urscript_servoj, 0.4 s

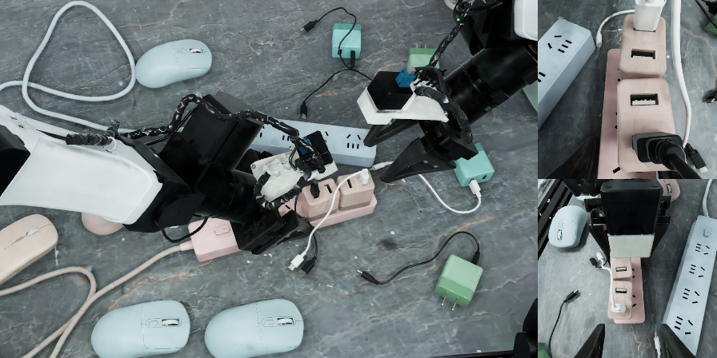R joints 1 102 63 -62 -45 -103, 262 -177 96, -16 70 -70, 98 19 -4, 47. L joints -51 112 52 10 20 19, 237 -74 21, 13 -68 -72, -98 -22 3, 58. Camera -119 -12 724, 50 -4 -87, -9 -100 0
servoj([0.0252, 1.7803, 1.1010, -1.0860, -0.7812, -1.7962]) # right
rq_move(122) # right
servoj([-0.8865, 1.9461, 0.9021, 0.1782, 0.3408, 0.3274]) # left
rq_move(93) # left

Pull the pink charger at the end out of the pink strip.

servoj([0.0469, 1.7572, 1.0680, -1.0654, -0.8323, -1.8437]) # right
rq_move(119) # right
servoj([-0.8862, 1.9338, 0.8982, 0.1926, 0.3290, 0.3268]) # left
rq_move(96) # left
